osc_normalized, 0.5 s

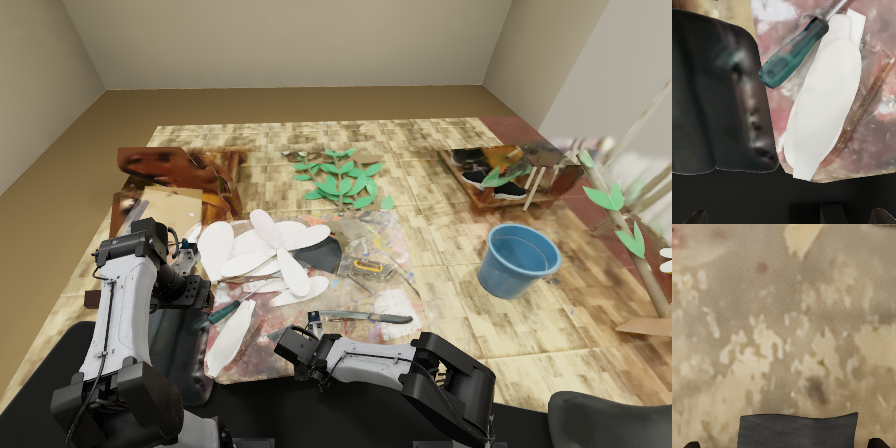R 212 65 10, 35 9 -93, 18 -98 -3, 78. L 274 356 192, 12 -1 -99, -2 -100 1, 76. Camera -48 12 838, 66 1 -75, 1 -100 0

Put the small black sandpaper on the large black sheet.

[0.002, -0.002, -0.002, 0.002, -0.004, -0.001, -0.29, 0.000, 0.000, 0.000, 0.000, 0.000, 0.000, -0.61]
